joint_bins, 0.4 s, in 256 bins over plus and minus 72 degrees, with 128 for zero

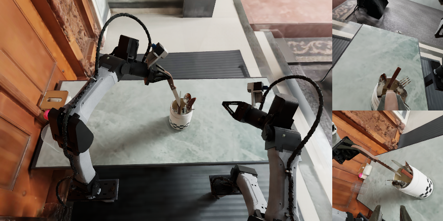R joints -15 43 53 -44 -53 21, 231 -235 310, 69 64 -33, 26 -66 -71, 23. L joints -26 108 109 -44 53 22, 366 -21 322, 3 -91 -40, -96 -14 24, 12. Camera -132 10 892, 51 -3 -86, -4 -100 1

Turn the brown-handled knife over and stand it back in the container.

128 128 128 128 127 128 65 121 128 116 136 118 138 0
